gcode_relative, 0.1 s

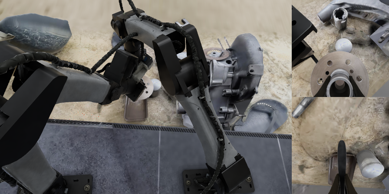R 426 3 115, -5 -2 -100, 4 -100 2, 10. L 334 -14 161, 43 -43 -80, -71 -71 -1, 30. Camera 5 -4 775, 41 -5 -91, -5 -100 3

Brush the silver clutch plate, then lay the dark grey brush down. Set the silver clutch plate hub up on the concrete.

T1 G91 G1 X-2.7 Y4.2 Z0.1 A0.1 B-0.1 C0.6 S0.0
T2 G91 G1 X0.0 Y0.0 Z0.0 A0.0 B0.0 C0.0 S0.0
